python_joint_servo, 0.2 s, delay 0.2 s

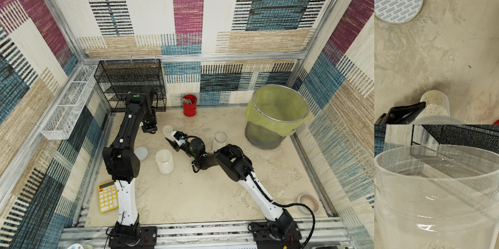R joints 42 151 90 67 -9 -14, 475 154 78, 63 77 9, 74 -63 24, 54. L joints -10 123 131 -85 0 -108, 449 233 188, 21 -3 -98, 97 15 20, 55. Camera -109 59 905, 62 0 -78, -3 -100 -2
right.servo_j([0.734, 2.633, 1.569, 1.173, -0.155, -0.239])
right.gripper.move(0.054)
left.servo_j([-0.167, 2.148, 2.289, -1.484, 0.000, -1.880])
left.gripper.move(0.055)

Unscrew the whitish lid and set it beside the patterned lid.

right.gripper.move(0.013)
left.servo_j([-0.112, 2.282, 2.301, -1.485, 0.014, -1.844])
left.gripper.move(0.014)
